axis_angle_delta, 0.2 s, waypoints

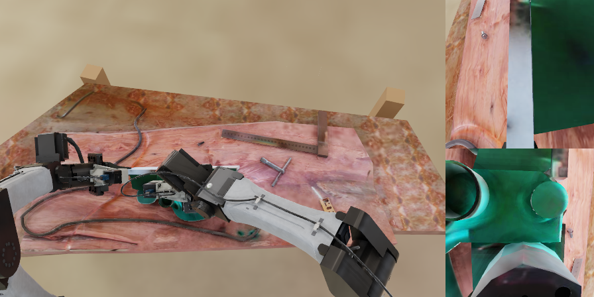R 305 35 124, 48 20 -85, 87 1 49, 54. L 369 214 66, 31 -78 -54, -87 0 -50, 12. Camera -12 -30 893, 47 -1 -88, -3 -100 0

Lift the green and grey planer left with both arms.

right position: -0.2 0.1 0.0; rotation: 0.40 0.35 0.85 0.8; gripper: 3.6
left position: -0.5 0.0 -0.3; rotation: -0.52 0.85 -0.13 1.2; gripper: 0.1
